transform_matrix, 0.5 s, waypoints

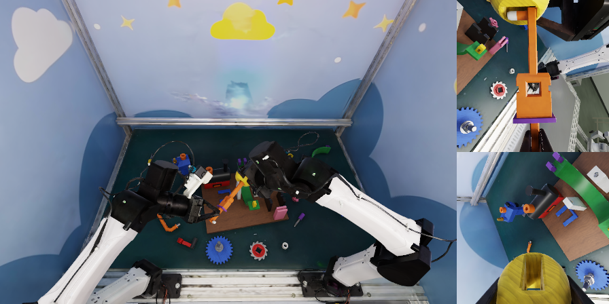R 246 -9 308, 54 42 -73, -39 -64 -66, 56. L 137 87 290, 4 -87 -49, -55 -43 72, 8. Camera -132 60 879, 64 -2 -77, -1 -100 2
right matrix: 0.743 -0.394 0.541 0.246 -0.645 -0.639 0.419 -0.009 0.181 -0.661 -0.729 0.308; gripper: 0.056
left matrix: 0.837 -0.545 0.043 0.137 -0.238 -0.434 -0.869 0.087 0.493 0.717 -0.493 0.290; gripper: 0.008

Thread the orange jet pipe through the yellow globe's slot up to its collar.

right matrix: 0.751 -0.394 0.530 0.244 -0.639 -0.636 0.433 -0.006 0.166 -0.664 -0.729 0.308; gripper: 0.043
left matrix: 0.838 -0.544 0.045 0.142 -0.232 -0.430 -0.872 0.083 0.494 0.721 -0.487 0.292; gripper: 0.000
